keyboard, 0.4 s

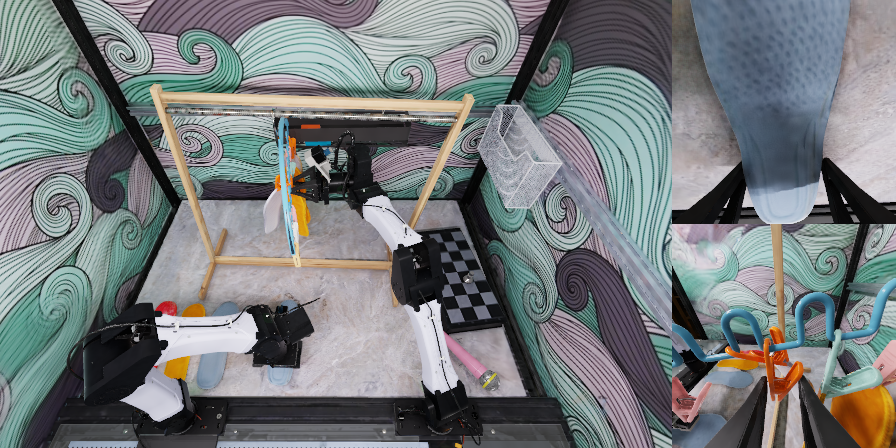R -112 558 612, -100 1 -9, -9 0 100, 28. L -146 861 264, 1 100 10, 100 -1 -3, 72. Camera 880, 0 76 65, 100 0 0

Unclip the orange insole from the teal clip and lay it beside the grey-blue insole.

R> d5 f1 w5 k1 z14 L> d1 r36 w25 i12 l2 z8
